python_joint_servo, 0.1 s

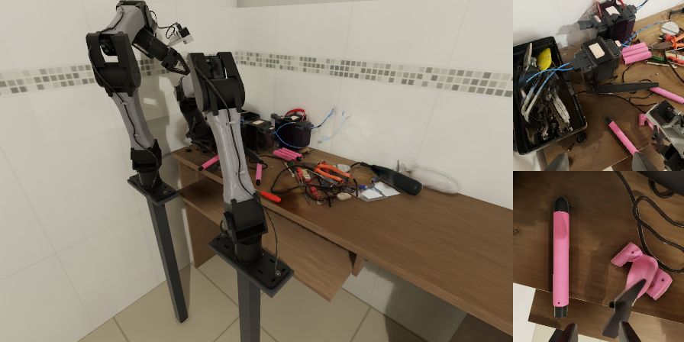R joints 69 114 92 -52 22 52, 210 162 99, 43 11 -90, 25 -97 0, 32. L joints 45 75 98 -92 47 62, 244 307 346, 69 -33 -65, -43 -90 1, 47. Camera -314 -545 490, 64 59 -49, 68 -74 0
right.servo_j([1.209, 1.993, 1.611, -0.902, 0.382, 0.903])
right.gripper.move(0.032)
left.servo_j([0.791, 1.306, 1.710, -1.597, 0.818, 1.076])
left.gripper.move(0.047)

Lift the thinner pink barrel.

right.servo_j([1.234, 2.080, 1.668, -0.871, 0.418, 0.930])
right.gripper.move(0.031)
left.servo_j([0.791, 1.306, 1.711, -1.597, 0.818, 1.076])
left.gripper.move(0.046)
